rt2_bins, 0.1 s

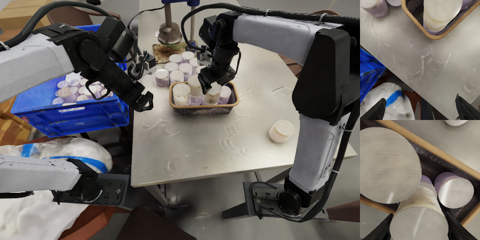R 361 -81 119, 10 7 -99, 52 -85 0, 66. L 250 160 173, 29 -22 -93, -62 -79 0, 91. Camera -80 -1 562, 55 6 -83, 6 -100 -3

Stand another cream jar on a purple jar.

0 128 128 128 128 128 128 91 128 128 128 128 128 128 0
